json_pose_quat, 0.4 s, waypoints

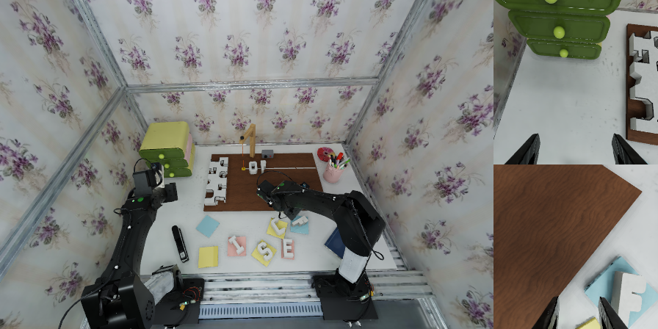R 290 -157 77, 36 -42 -83, -78 -62 -2, 36. L 323 361 186, 70 10 -71, 14 -99 0, 68. Camera -124 35 866, 64 0 -77, -2 -100 -2
{"right": {"position": [0.290, -0.157, 0.077], "rotation": [0.115, 0.861, -0.419, 0.265], "gripper": 0.036}, "left": {"position": [0.323, 0.361, 0.186], "rotation": [0.028, -0.922, -0.064, -0.380], "gripper": 0.068}}

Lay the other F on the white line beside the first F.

{"right": {"position": [0.255, -0.180, 0.082], "rotation": [0.144, 0.832, -0.468, 0.262]}}
